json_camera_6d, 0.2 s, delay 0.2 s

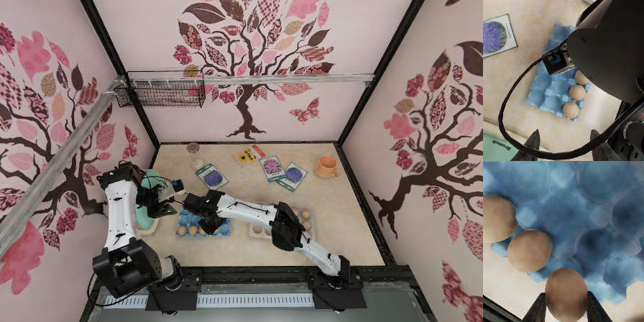R -117 280 833, -7 58 81, 70 -55 46, 38. L -260 170 732, 45 43 78, 37 71 -60, 50. Camera 888, -1 -64 -77
{"right": {"position": [-0.117, 0.280, 0.833], "rotation": [-0.714, -0.597, 0.365, 0.696, -0.552, 0.459], "gripper": 0.038}, "left": {"position": [-0.260, 0.170, 0.732], "rotation": [0.813, -0.560, -0.159, 0.370, 0.707, -0.603], "gripper": 0.050}}

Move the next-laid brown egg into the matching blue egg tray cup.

{"right": {"position": [-0.120, 0.288, 0.843], "rotation": [-0.721, -0.585, 0.371, 0.690, -0.560, 0.459], "gripper": 0.033}, "left": {"position": [-0.260, 0.170, 0.732], "rotation": [0.813, -0.560, -0.160, 0.369, 0.707, -0.603], "gripper": 0.049}}
